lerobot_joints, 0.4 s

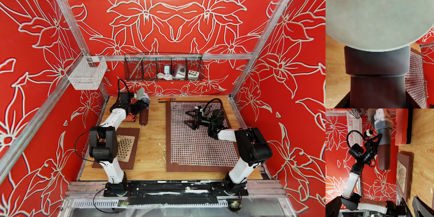R joints 11 99 43 56 -65 91, 358 -82 196, 25 97 -2, -4 -1 -100, 90. L joints -2 103 78 -19 30 -31, 480 200 167, 60 -54 -60, 1 -74 68, 57. Camera -136 63 872, 65 1 -76, 0 -100 -1
{"right_j1.pos": 11.2, "right_j2.pos": 99.4, "right_j3.pos": 42.6, "right_j4.pos": 55.8, "right_j5.pos": -64.9, "right_j6.pos": 91.4, "right_grip.pos": 94, "left_j1.pos": -2.5, "left_j2.pos": 102.8, "left_j3.pos": 77.7, "left_j4.pos": -19.0, "left_j5.pos": 30.4, "left_j6.pos": -30.9, "left_grip.pos": 59}

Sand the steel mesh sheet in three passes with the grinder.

{"right_j1.pos": 11.2, "right_j2.pos": 99.4, "right_j3.pos": 42.6, "right_j4.pos": 55.8, "right_j5.pos": -64.9, "right_j6.pos": 91.4, "right_grip.pos": 93, "left_j1.pos": -7.7, "left_j2.pos": 100.2, "left_j3.pos": 68.3, "left_j4.pos": 2.1, "left_j5.pos": 38.6, "left_j6.pos": -47.8, "left_grip.pos": 18}
